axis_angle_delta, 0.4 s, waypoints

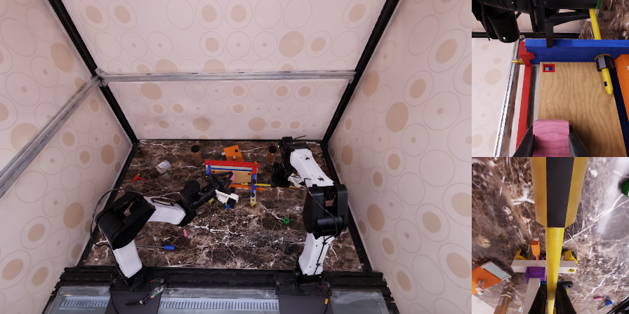R 358 -220 127, 4 26 -97, -100 7 -2, 8. L 359 -30 182, 66 -75 1, 0 -1 -100, 30. Camera -121 -72 885, 64 2 -77, 2 -100 -1

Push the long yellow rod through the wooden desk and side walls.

right position: 0.2 1.7 -0.2; rotation: 0.91 0.32 0.27 1.1; gripper: 0.0
left position: -0.1 -0.1 0.0; rotation: -0.21 0.21 -0.96 0.1; gripper: 0.0
